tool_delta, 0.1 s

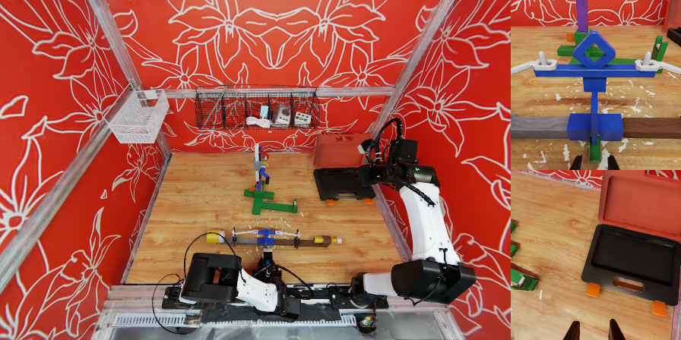R 374 591 490, -19 73 66, 96 0 28, 20. L 32 811 266, 2 27 96, 100 2 -2, 19. Camera 881, -1 76 65, 100 1 0

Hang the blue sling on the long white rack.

R500500500500500500501 L500500512500500500501
